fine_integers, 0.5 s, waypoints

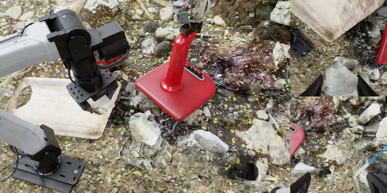R 278 -343 293, 48 2 -88, 1 -100 -1, 95. L 130 173 187, 9 -6 -99, 82 -56 11, 56. Camera -262 -64 779, 59 17 -79, 28 -96 0
27773,-34275,29304,-30302,-171,-7672,9460,12970,17284,18666,26906,14232,723,5602

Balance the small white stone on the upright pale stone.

27772,-34273,29318,-30300,-180,-7678,9460,11602,8322,21303,27910,10809,389,5044
